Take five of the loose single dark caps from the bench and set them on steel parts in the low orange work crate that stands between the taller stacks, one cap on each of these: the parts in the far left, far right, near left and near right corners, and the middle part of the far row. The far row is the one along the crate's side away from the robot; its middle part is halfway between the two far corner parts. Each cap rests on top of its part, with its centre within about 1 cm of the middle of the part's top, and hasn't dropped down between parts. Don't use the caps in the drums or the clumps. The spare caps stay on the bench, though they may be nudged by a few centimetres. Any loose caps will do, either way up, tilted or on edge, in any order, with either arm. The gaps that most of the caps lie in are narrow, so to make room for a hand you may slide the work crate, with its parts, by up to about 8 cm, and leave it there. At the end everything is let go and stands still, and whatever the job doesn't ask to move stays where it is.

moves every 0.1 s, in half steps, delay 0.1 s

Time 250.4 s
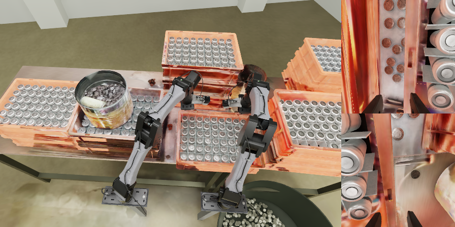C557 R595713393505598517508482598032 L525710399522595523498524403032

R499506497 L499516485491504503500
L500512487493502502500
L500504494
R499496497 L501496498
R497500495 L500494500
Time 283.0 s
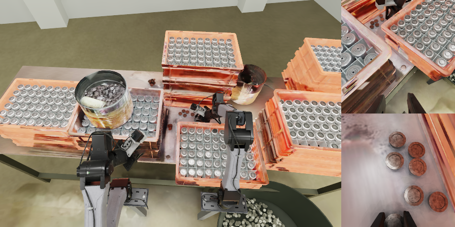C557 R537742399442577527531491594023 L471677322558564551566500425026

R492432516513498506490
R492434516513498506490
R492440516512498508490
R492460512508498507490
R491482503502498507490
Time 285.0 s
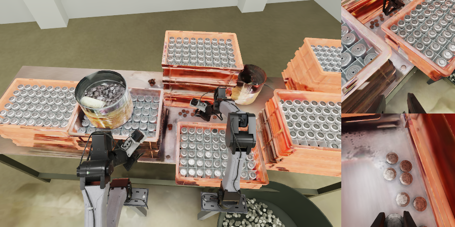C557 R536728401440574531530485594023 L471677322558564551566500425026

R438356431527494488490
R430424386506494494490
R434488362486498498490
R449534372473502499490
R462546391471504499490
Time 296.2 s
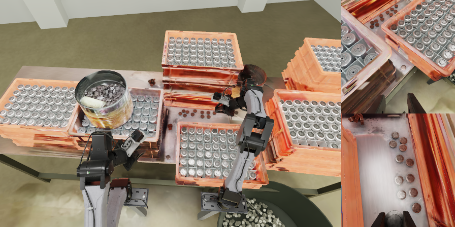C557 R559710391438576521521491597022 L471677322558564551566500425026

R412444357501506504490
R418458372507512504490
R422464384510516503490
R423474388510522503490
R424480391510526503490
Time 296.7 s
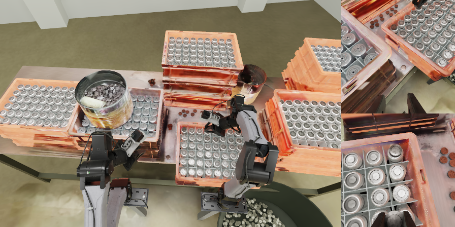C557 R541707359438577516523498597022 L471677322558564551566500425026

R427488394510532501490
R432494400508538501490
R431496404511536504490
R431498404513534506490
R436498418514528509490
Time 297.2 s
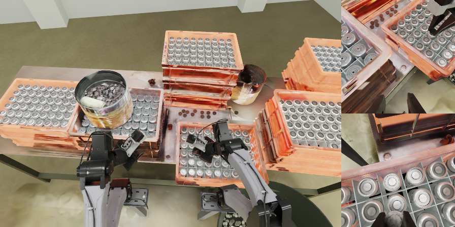C557 R525710330443579522531496595022 L471677322558564551566500425026

R443496435513526513490
R457494463510524514490
R463492477510520514490
R474490496512518514490
R479492508514516515490
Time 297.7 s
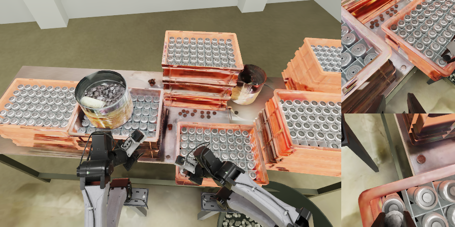C557 R515716312444580524532495595022 L471677322558564551566500425026

R484492516511514516490
R485490520511512516490
R488488517511508516490
R489494513510504514490
R492492510507504511490
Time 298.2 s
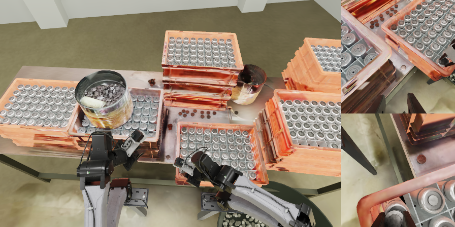C557 R514718312444578528537493593022 L471677322558564551566500425026

R493490508508502509490
R493490508506502508490
R493490508506502508490
R496490507506502506490
R496490507506502506490
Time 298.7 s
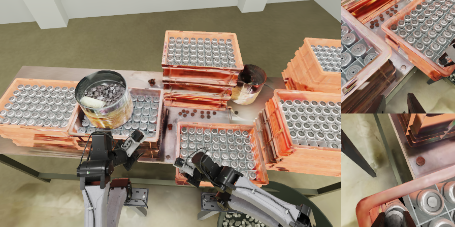C557 R513718312442576529538493592022 L471677322558564551566500425026

R496490507506502506490
R496490505504502506490
R497492503
R499494504
R497494501
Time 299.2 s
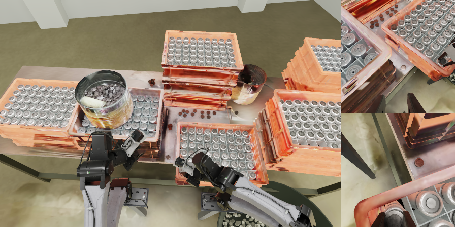C557 R513718312442575531539492592022 L471677322558564551566500425026

R497494501
R497494501
R497494501
R497494501
R497494501
R497496501
R497496501
R496496499
R496496499500498500519
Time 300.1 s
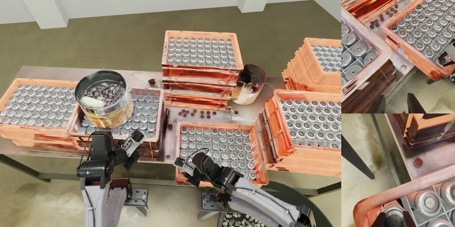C557 R513718313442575531539492592022 L471677322558564551566500425026

R497496501500500500519
R497496501500500500513
R498496499
R498496499
R498496499
R501484498
R501472498
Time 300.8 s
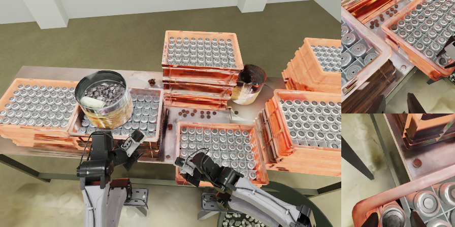C557 R513718313442575532539491592039 L471677322558564551566500425026

R511458512501506498500
R522456524498514493500
R545460555497530489500
R566466583495544484500
R586474604492558480500
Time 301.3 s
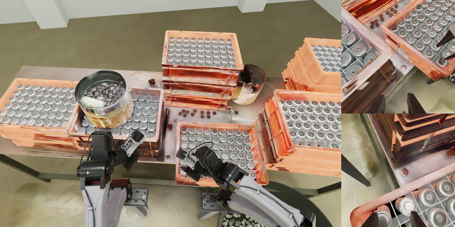C557 R515706320443571540549490587039 L471677322558564551566500425026

R594476613492562480500
R600478617493566483500
R604478618492568485500
R608480620493572489500
R610480620494576494500
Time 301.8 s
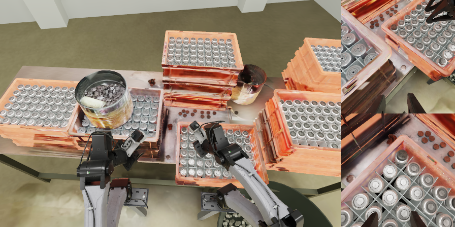C557 R532700345470577557581488558039 L471677322558564551566500425026

R614482622499580497500
R614482626502582501500
R620486630507586504500
R625488632512588508500
R630494629518588510500
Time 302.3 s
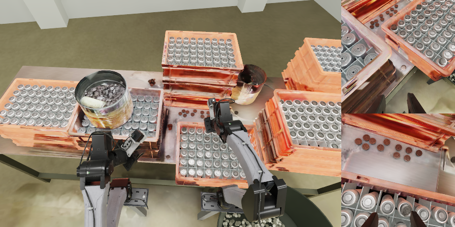C557 R552697370500579561599489513039 L471677322558564551566500425026

R633500628522588511500
R634514624528586511500
R635524620532582511500
R633542609535576507500
R631554602536572506500
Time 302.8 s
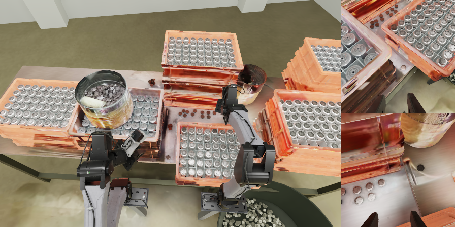C557 R575702394527574562593498462039 L471677322558564551566500425026

R621578588535562503500
R612596575531554502500
R594604554523540499500
R576608538516530497500
R556594521509522497500
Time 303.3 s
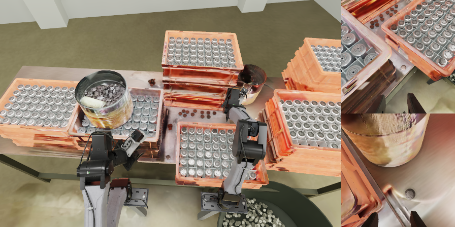C557 R594721409543567561576508436039 L471677322558564551566500425026

R543586510506516496500
R534574499501512496500
R530568491497510497500
R526554485495510496500
R523542482494510498500
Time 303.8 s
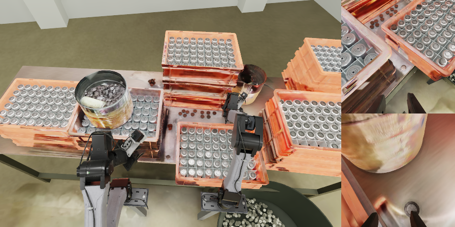C557 R598732413546564562573511433039 L471677322558564551566500425026

R521536482494508498500
R520534479492508498500
R520536479492508498500
R520536477492508498500
R516534478492506498500
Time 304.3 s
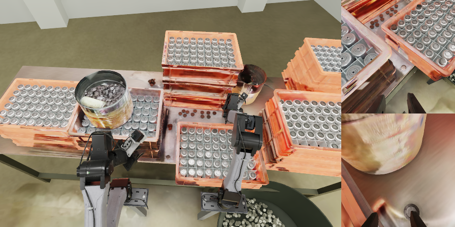C557 R599734413548563561572511432039 L471677322558564551566500425026

R511524485494504498500
R504508493
hold
hold
hold
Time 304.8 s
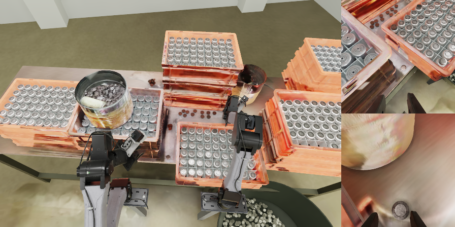C557 R601737411549564558571509430039 L471677322558564551566500425026

hold
R506504500500500500495
R515508501500500500495
R516514501497500501500
R512522502
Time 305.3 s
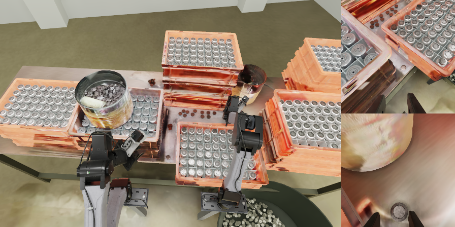C557 R602737410550564558570509429035 L471677322558564551566500425026

R504524506493496502500
R501520511495496503500
R501514515495496503500
R505510518497494501500
R505504518
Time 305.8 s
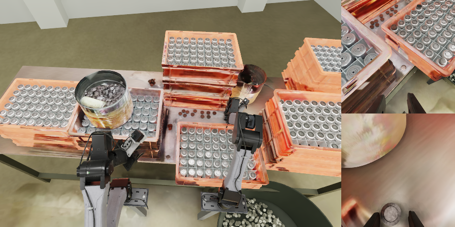C557 R604742409550566555569507428035 L471677322558564551566500425026

R500502513497494501500
R498502514497494501500
R496502513497494503500
R496502513497494503500
R496502511497494503500
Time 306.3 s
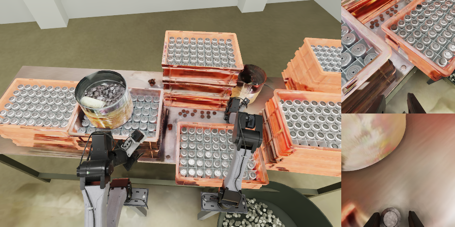C557 R604742410551566555569507428035 L471677322558564551566500425026

R496502507497494503500
R495504503497494503500
R496504501
R496504499
hold
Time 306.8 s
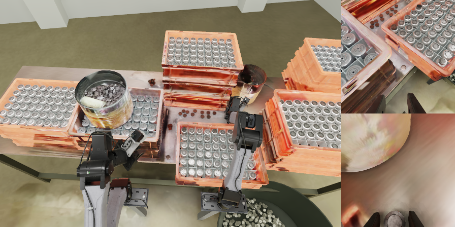C557 R604742412549567556571508430035 L471677322558564551566500425026

hold
hold
R498502499498500499479
R498502499500500500479
R498502499500500500489
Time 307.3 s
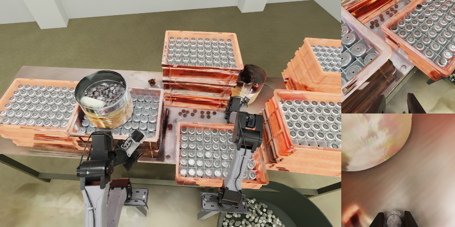C557 R604743412548567556571507430024 L471677322558564551566500425026

R500500500500500500492
R500500500500500500492
R500500500500500500492
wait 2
R499482496498500499490
R498464493496500501490
R499428485
R497390478496498499490
